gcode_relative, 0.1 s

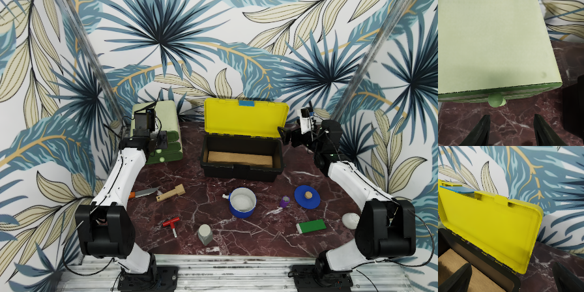R 486 -229 277, 88 41 -25, 43 -91 0, 89. L 454 298 236, 70 3 -71, 7 -100 3, 46. Camera -102 68 904, 61 -2 -79, -1 -100 1

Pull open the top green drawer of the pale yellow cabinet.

T2 G91 G1 X-1.1 Y1.8 Z-1.4 A0.1 B0.4 C0.5 S45.9
